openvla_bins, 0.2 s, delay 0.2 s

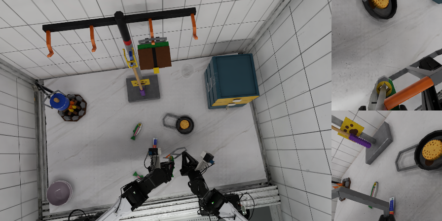R 87 199 1004, -37 -78 51, 63 18 75, 4. L 18 241 997, 55 -30 78, 78 -14 -61, 29. Camera 1164, 0 -19 -98

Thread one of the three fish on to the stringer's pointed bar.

127 129 128 128 128 127 0 128 128 128 128 128 128 113
